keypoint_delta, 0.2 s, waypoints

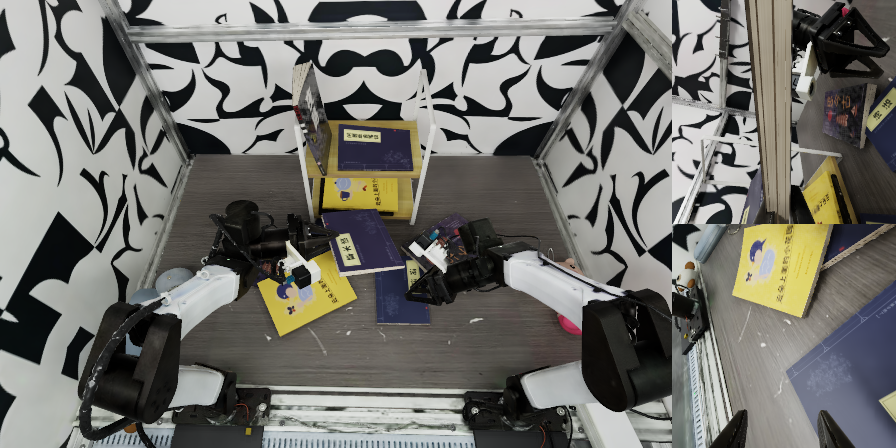R 156 766 343, -80 60 -2, 44 60 66, 43. L -22 641 408, 98 9 16, -5 96 -28, 6. Camera 873, -2 82 57, 100 2 0

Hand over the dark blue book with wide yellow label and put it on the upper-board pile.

R500500505495494500492491519 L489483504503473493501483479
